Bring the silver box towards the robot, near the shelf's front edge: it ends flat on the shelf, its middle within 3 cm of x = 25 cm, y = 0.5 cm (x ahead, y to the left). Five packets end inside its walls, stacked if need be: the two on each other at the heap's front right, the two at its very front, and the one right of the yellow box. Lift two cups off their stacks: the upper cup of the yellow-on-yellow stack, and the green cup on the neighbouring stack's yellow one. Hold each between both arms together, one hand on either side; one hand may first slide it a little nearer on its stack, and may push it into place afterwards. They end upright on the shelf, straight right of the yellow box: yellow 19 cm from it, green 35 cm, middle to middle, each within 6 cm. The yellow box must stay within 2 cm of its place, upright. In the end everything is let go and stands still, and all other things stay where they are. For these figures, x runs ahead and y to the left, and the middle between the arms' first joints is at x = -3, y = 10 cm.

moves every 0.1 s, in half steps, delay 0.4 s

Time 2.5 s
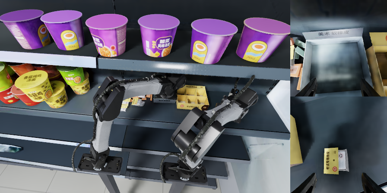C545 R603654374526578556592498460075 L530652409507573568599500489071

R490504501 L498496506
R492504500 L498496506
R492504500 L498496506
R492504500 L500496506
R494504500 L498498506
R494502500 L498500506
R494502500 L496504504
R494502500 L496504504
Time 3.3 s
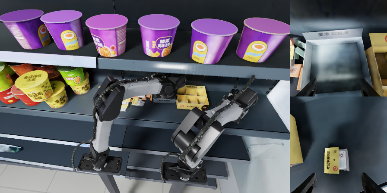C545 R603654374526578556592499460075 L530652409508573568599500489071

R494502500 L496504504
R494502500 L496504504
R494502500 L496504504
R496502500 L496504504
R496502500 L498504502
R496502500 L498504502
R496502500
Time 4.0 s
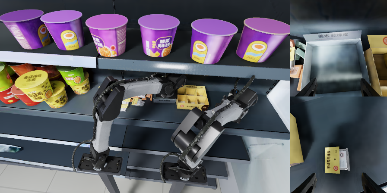C545 R602654374525579556592499460075 L530651410508572569599500489071

R496502500
R496502500
R505524514496500500500 L496530498486498501500
R513546527494502500500 L496560496470498500500
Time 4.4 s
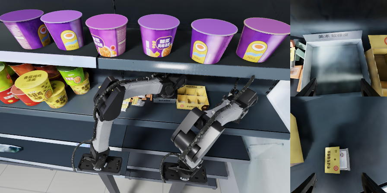C545 R602654374525579556592499460075 L530651410507572569599500490071

R520554535494502500500 L491578490462498500500
R526552535496504498500 L491584480458498500500
R523534527500504494500 L491556442466500500500
R519524519500504494500 L491534408470504500500
R512522507498504498460 L482530385470504504500
R508522502496504500460 L477528365468506506500
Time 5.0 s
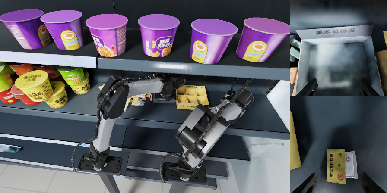C545 R601661378521581554592501462075 L529658412504578562600501492071

R506522498494504502460 L473528363466504508500
R504522496492502502460 L465530372466500508500
R504522496492502502460 L461530376466498508500
R504522496492502502460 L459530376464496508500
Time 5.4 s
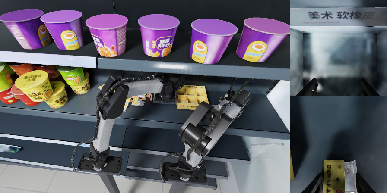C545 R603662381524579556592499461049 L529660406506582557600498493071

R504522496492502502490 L459528378466496508500
R504522496492502502490 L460524382468496508500
R495480488500500504490 L457516408479496511500
R483438481508498506490 L456510432491496513500
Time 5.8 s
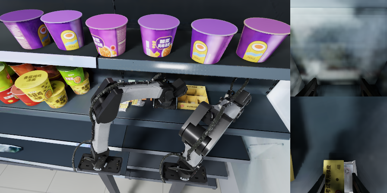C545 R604662381524579556592500461042 L527660391506586550600499491071

R473408473512496503490 L464482466511496509500
R469384476518496497490 L469454490526496505500
R447408479514492495490 L480420501542500500500
R423448478506490500490 L487394511556504493500
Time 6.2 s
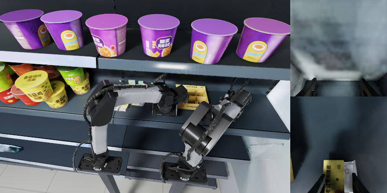C545 R603662381523579556592500461042 L525660380504589545600500491071

R399482479500490500490 L467410516544508492500
R381502486496488498490 L443438523528512492500
R376506499496492496490 L399476527512520495500
R384498510500498494490 L371500527504528496500
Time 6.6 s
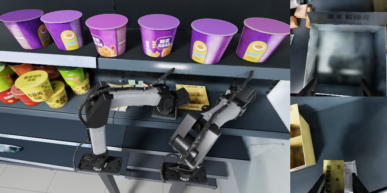C545 R597648377523575562593502463042 L524654378503583556599503490071

R394496536504504494490 L371510523500532496500
R401498553508510494490 L391508522502534492500
R396482568514510495490 L440536531494526496500
R394460574522510497490 L474570537484520501500
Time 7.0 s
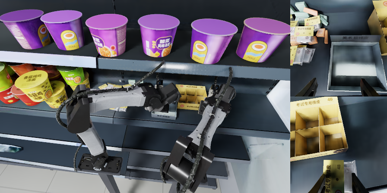C545 R575647377516575564597501476041 L512646382508574567599501486071

R407456567522510499490 L506572528480514501500
R419454562522508501490 L513560513484508501500
R453452549522508501490 L514518497494506494500
R472458538518504501490 L512490493502504492500
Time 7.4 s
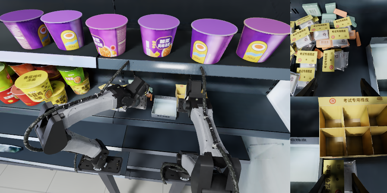C545 R550649383509576565599499488041 L490648389512574566598501482071

R497468520512504499490 L510488491502504492500
R507476510508502500490 L510488491502504492500
R506476508508502500490 L510488491502504492500
R506476508508502500490 L510488491502504492500
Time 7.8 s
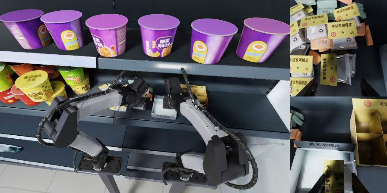C545 R535650389506576565600499492042 L490656393509580560598504480071

R504476508508502500490 L510488491502504492500
R505476510508502500490 L510490493502502492500
R505476510508502500490 L508496496
R507474510510504499490 L506502496
R507474510510504499490 L506504498
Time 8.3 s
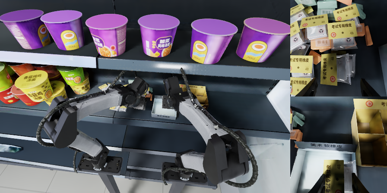C545 R535650389506576565600499492042 L490655393510579560598503480071

R507474510510504499490 L504504498
R507474510510502499490 L504504498
R507474510510502499490 L504504498
R507476510508502500490 L504504498
R505478510508502500490 L504504498
R505480510508502500490 L504504498
R503480510508502500490 L504504498
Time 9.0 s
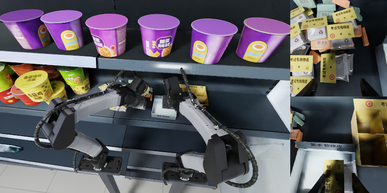C545 R535650389506576565600499492042 L490654392512579561598501479071

R505480510508502500490 L502504498
R505480510508502500490
R505480510508504500490
R505480510508502500490
R507480510508502500490
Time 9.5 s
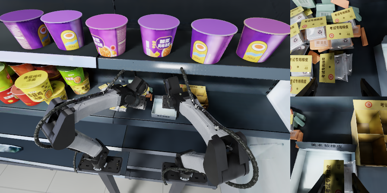C545 R535650389506575565600499492042 L491654392512579561598501479071

R507480510508502500490
R505480510508502500490 L498504498
R503480510508502500490
R503480510508502500490
R505480510508502500490
R507480512508504500490
R503496520504510500490 L505524516496504500500
R498512528500516502490 L510546532494506498500
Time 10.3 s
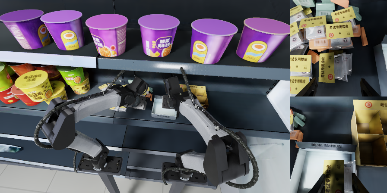C545 R535650389506575565600499492042 L491654392513579561598500480071

R492532532494518502490 L512556539494506500500
R488540533492516504490 L510558540496504502500
R489536527494510506490 L508544528498506502500
R493534520496504506490 L503534520498504504500
R495524514498502506490 L499526512496502504460
R497522510496502506490 L496526504494502506460
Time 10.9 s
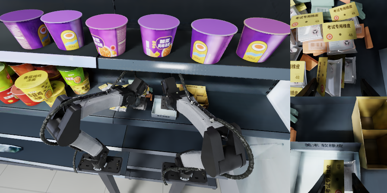C545 R534656390509580560599498488042 L492660395514580558598498479071

R497512510498502504490 L494526498492502506460
R496508506500502500490 L492528496492502508460
R506500496500504496514 L492528496492502508460
R515490485500506492511 L492528496492502508490
